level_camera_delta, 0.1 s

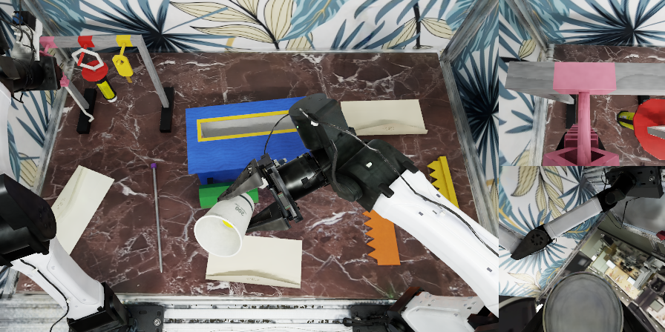R -32 532 153, -88 24 -41, 47 60 -65, 59. L -444 634 501, -1 77 63, 100 0 1, 22. Camera 867, -2 92 40, 100 2 0

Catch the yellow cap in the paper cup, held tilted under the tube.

R500500500500500500489 L500500500500500500478
